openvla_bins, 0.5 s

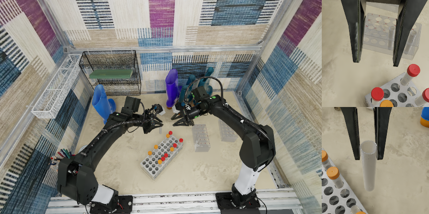R 69 75 789, -85 43 30, -17 -78 60, 35. L -3 82 767, 81 17 56, 27 74 -61, 14. Camera 887, -1 -63 -78

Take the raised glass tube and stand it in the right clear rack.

125 126 130 129 126 126 98 128 126 130 128 128 128 27
